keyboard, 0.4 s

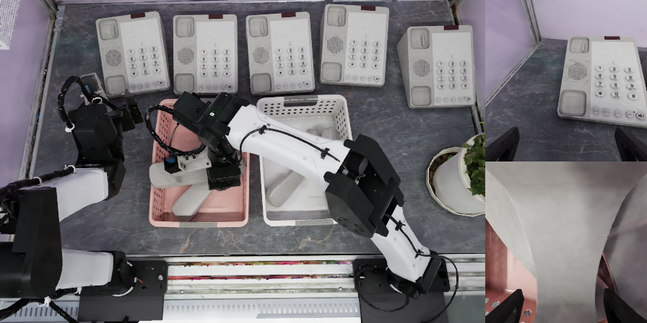R -65 747 210, -13 98 -14, -20 12 97, 78. L -324 701 374, -28 38 88, 96 5 29, 93. Camera 796, -1 95 30, 100 1 0

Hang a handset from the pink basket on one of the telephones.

R> x1
